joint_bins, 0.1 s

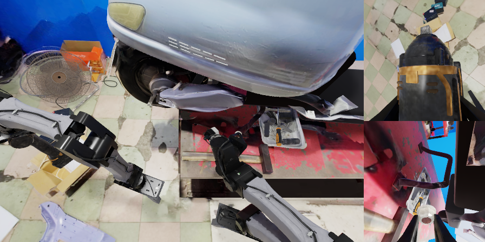R joints 50 59 32 -12 53 -50, 270 -107 182, 91 -15 -39, 37 -18 91, 22. L joints 93 92 96 -61 1 40, -20 631 261, -2 53 -85, 79 -51 -34, 65. Camera -83 -2 812, 48 17 -86, 34 -94 0

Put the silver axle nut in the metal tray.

118 125 127 128 121 126 0 128 128 128 128 128 128 67
